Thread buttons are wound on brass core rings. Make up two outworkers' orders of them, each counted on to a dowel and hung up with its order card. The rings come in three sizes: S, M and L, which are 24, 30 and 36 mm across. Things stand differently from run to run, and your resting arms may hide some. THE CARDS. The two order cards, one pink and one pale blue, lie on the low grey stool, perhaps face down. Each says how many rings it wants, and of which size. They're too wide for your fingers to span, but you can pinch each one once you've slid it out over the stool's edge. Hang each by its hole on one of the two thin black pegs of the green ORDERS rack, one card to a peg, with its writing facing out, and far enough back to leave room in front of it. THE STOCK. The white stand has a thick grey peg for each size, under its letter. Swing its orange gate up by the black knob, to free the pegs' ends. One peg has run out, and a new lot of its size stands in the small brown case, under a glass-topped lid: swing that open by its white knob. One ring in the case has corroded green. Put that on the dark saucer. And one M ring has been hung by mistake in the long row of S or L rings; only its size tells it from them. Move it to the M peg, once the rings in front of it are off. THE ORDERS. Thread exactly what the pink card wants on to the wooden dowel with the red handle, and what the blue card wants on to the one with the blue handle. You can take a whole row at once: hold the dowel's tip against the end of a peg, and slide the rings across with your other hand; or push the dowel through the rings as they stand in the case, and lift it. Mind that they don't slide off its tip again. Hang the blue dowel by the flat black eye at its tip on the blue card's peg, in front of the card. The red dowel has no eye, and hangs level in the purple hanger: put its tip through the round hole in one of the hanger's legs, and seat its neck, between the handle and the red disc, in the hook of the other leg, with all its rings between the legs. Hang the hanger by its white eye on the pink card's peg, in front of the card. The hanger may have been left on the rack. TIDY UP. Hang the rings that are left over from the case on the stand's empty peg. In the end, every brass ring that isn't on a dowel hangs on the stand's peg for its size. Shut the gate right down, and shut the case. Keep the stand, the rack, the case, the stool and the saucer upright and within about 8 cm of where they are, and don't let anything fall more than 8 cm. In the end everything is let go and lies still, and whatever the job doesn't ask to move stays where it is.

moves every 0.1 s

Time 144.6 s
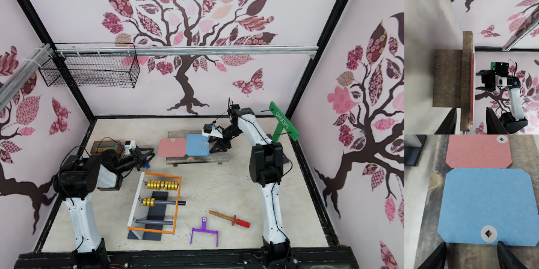C550 R510697397432573493494503600061 L444698390583506555506400502035

R503478501505501501500
R503478501505501501500
R503478501505501501500
R503478501505501501500
R503478501505501501500
R502480500504501502500
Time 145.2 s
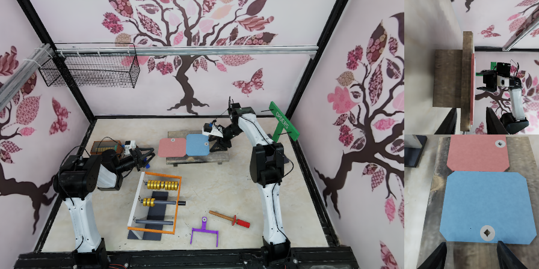C550 R510694397432573495494500600061 L444698390583506555506400502035

R501487500503501501500
R501496500
R501505500
R501508500
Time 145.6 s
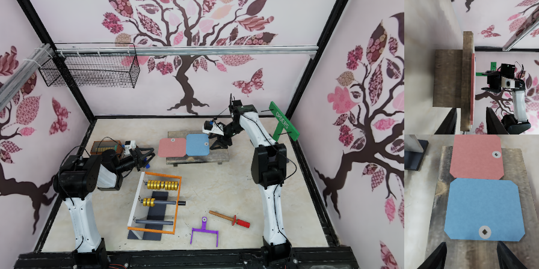C550 R510690396431573497494498600061 L444698390583506555506400502035

R501507501
R501505501
R501504501
R500504501
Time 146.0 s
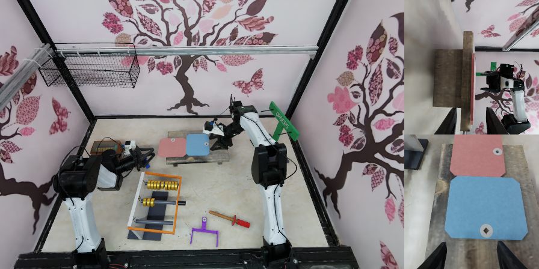C550 R511691396431573497494498600061 L444698390583506555506400502034

R499502501
R499502501
R499502501
R499502501
R499502500
R499502501
R499502500
R499502500
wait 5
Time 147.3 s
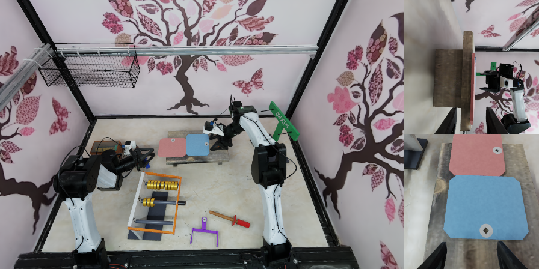C550 R511692396431573497494499600061 L444698390583506555506400502034

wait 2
L505502504499501501500
L509505507498502501500
L515503512499502501500
L516498517
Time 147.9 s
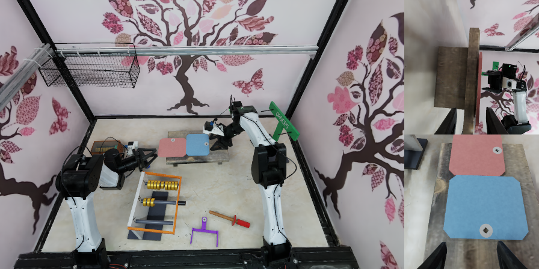C550 R511692396431573497495499600061 L448700391584509553506400506034

L514495517503501502500
L511494516503500501500
L509495514503500501500
L508496512
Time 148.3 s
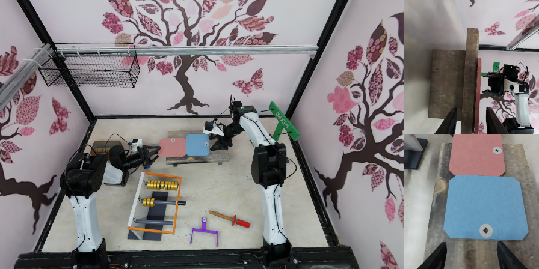C550 R511692396431573497495499600061 L452700394585509553507400506034

L508495511
L507494511503500501500
L507494511503500501500
L505494510504500501500
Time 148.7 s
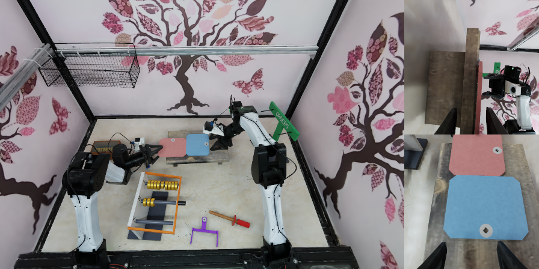C550 R511692396431573497495499600061 L454700395585510552507400506034

L505494508504500500500
L503494507504500500466
L502493507504500500466
L501492506504500500485
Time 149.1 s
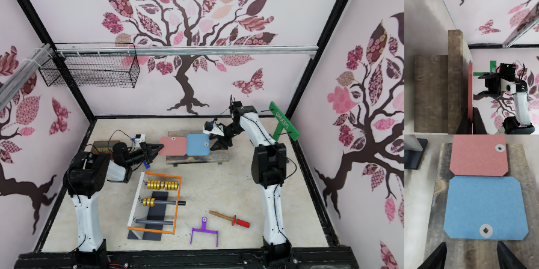C550 R511692396431573497495499600061 L455696397586505552506400499004

L500511502496499501500
L499511502496499502500
L499511502497499502500
L499510502497499502497
L500510502497499502497
L499510502497499502497
L499510502497499502497
L499510502497499502497
L499510502497499502497
L499510502497499502497
L500510501497499502497
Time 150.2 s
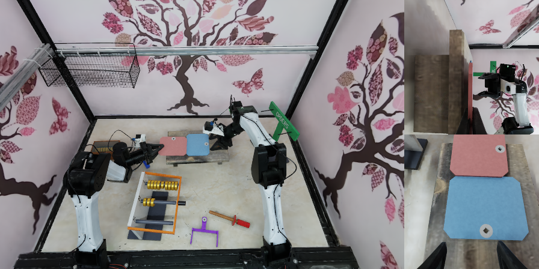C550 R511692396431573497494499600061 L455696397586505551506400500004

R500496502497506501470 L497506500495499502497
R500491504495513502470 L495503499493500502497
R502486497492519502483 L493491497494499504497
R504479490490523502500 L492481495496498505497
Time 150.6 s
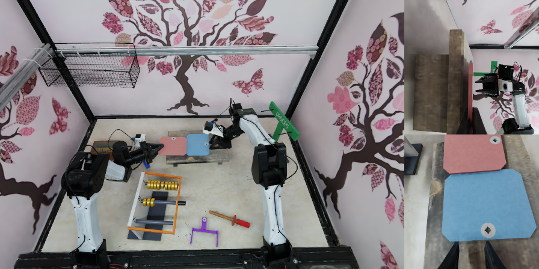C550 R511695395431572497506509599031 L455695397585508552508400503004

R505465487492524502500 L497471492500496510497
R505457490495525501500 L501462491506495514497
R505460491495524501500 L507453491512494517497
R506469491493524500500 L513445490517496518497
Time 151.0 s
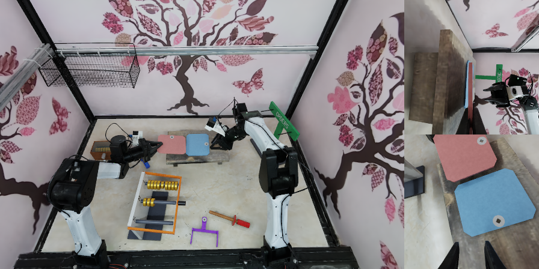C550 R512685390430571506527520594031 L456687394581519556520402503004

R507479494494520499500 L512454491516497515497
R508482493494520498500 L511457491518496515497
R509480492494521498500 L512456492520495516497
R508481493497517497500 L510458493519496513497
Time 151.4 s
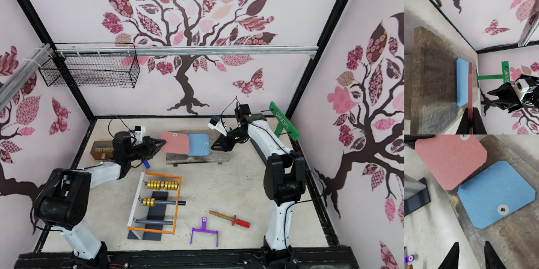C550 R513682386431572510544531584031 L461679391576526560536407494004

R507476492497519497500 L512453492522496514497
R507475491496521497500 L512452493524495515497
R507476487493524497500 L516454491526495518497
R508474486493525498500 L520452488528495519497
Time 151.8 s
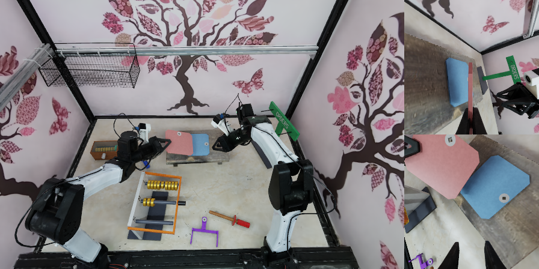C550 R515677381434574516559538571031 L468674386570529565552417482004

R509474486493526498500 L518455489529494519497
R509476486492526498500 L516458491529493519497
R509476487492527497500 L515462491529492518497
R510478486491527497500 L514466491528492518497
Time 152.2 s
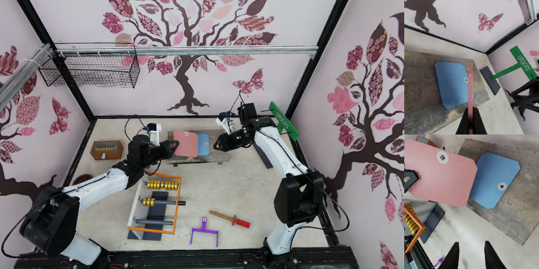C550 R516670377439576523574544551031 L477670381563530572569435467004

R511479483490527497500 L513467490528492517497
R512480481490527497500 L513466490528492517497
R512480481490527497500 L513464490528491516497
R513480481490527497500 L514461490529491515497
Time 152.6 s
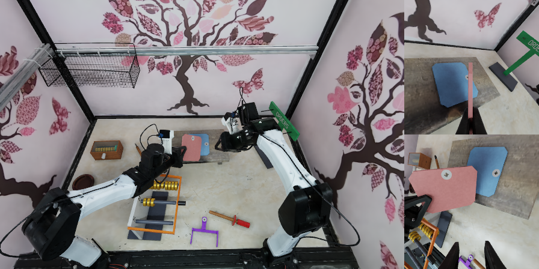C550 R517664371445579526583549526031 L484671375554532578582460460004

R513479482491528497500 L514460491529492514497
R513477483491528497500 L514461492529492513497
R513472483493528497500 L514463492528492512497
R513469484494527497500 L516467492527491513497
